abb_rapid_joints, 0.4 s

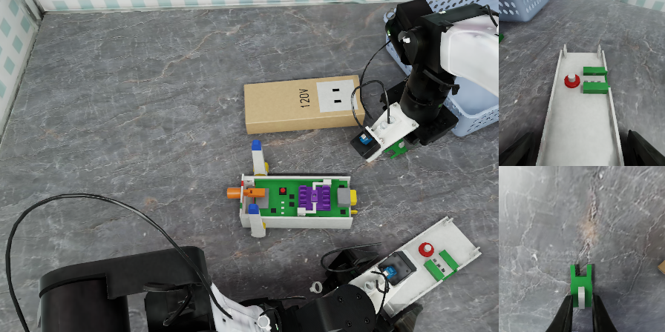R joints 18 130 102 -62 -1 -108, 416 -170 28, 0 1 -100, 81 59 1, 19. L joints -74 120 42 47 -16 -9, 176 -127 15, 51 -71 -49, -81 -58 0, 89. Camera -1 5 713, 47 11 -88, 6 -99 -9
T_ROB_R: MoveAbsJ [18.2,130.0,102.4,-61.7,-0.8,-108.3], vmax, fine, tool0;
T_ROB_R: g_MoveTo 18.6;
T_ROB_L: MoveAbsJ [-74.4,119.8,42.1,47.5,-16.4,-8.8], vmax, fine, tool0;
T_ROB_L: g_MoveTo 89.2;

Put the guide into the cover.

T_ROB_R: MoveAbsJ [18.0,130.3,102.3,-61.5,-0.8,-108.5], vmax, fine, tool0;
T_ROB_R: g_MoveTo 12.0;
T_ROB_L: MoveAbsJ [-74.4,119.9,42.2,47.5,-16.1,-8.6], vmax, fine, tool0;
T_ROB_L: g_MoveTo 81.6;
